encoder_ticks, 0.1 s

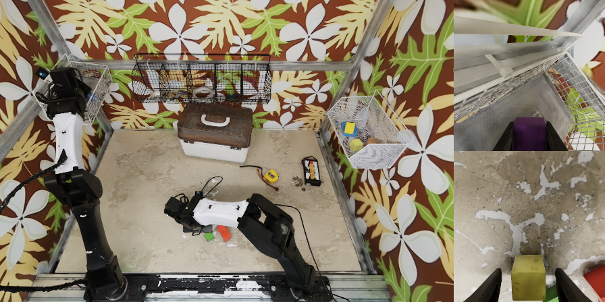R joints 63 119 82 -46 14 62, 211 44 25, 25 0 -97, 1 -100 1, 58. L joints 15 136 155 -37 -16 -36, 612 524 370, 79 52 -32, 61 -64 47, 29. Camera -108 -60 898, 62 0 -78, 0 -100 0
2770,3403,2976,1529,2210,2756,58,2221,3600,3808,1623,1866,1635,29

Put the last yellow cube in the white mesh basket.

2770,3403,2976,1529,2210,2756,58,2220,3591,3797,1629,1860,1635,0
